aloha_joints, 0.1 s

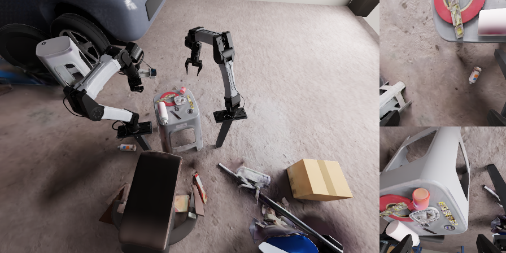R joints 24 122 108 -87 -17 38, 318 -116 124, -28 20 -94, -29 -95 -12, 69. L joints -36 58 66 -80 -10 53, 172 223 223, 36 -3 -93, -93 -5 -36, 95. Camera -519 50 820, 51 -9 -86, -18 -98 -1
[-0.626, 1.011, 1.155, -1.391, -0.183, 0.929, 1.00, 0.415, 2.126, 1.881, -1.510, -0.300, 0.658, 0.73]

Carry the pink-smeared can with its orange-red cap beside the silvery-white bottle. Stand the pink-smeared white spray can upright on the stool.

[-0.774, 1.010, 1.101, -1.388, -0.243, 1.013, 1.00, 0.455, 2.280, 1.993, -1.563, -0.427, 0.756, 0.72]
